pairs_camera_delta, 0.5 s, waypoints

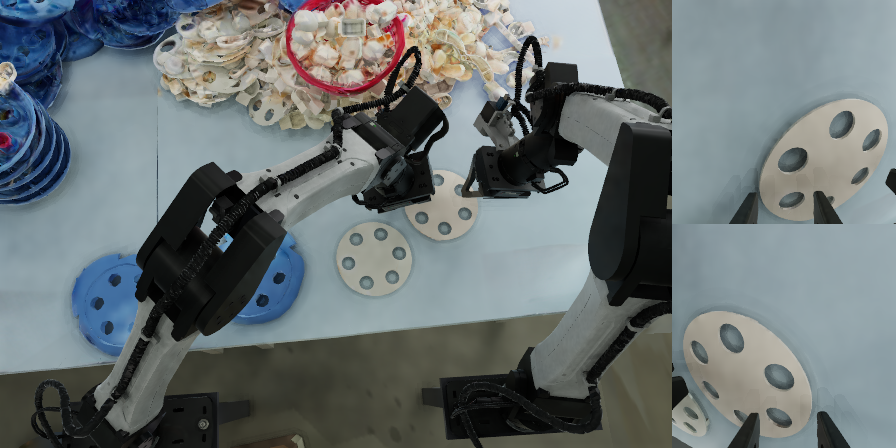R 223 -52 847, -37 32 87, 92 1 39, 35. L 118 -43 846, 38 23 89, 92 -22 -33, 34. Camera 829, -1 -29 -96

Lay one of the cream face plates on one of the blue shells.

R: position x=+1 y=+6 z=+10 rotation rx=+0.5 ry=+0.5 rz=+0.1 grip=-1 | L: position x=-2 y=+9 z=+9 rotation rx=-0.3 ry=-0.9 rz=+0.2
